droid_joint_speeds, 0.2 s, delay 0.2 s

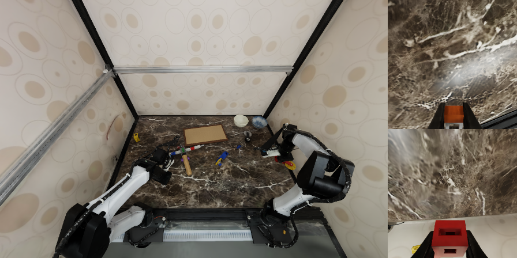R joints -22 99 72 -58 13 -107, 288 -458 94, -1 -22 -98, 99 -12 2, 34. L joints -21 67 38 -52 5 3, 183 220 72, 12 -14 -98, -42 -90 8, 23. Camera -55 64 799, 63 -1 -77, -1 -100 0

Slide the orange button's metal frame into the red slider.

[0.17, -0.21, -0.02, -0.36, -0.29, 0.20, 1.00, 0.03, -0.17, 0.00, 0.14, 0.26, -0.03, 1.00]
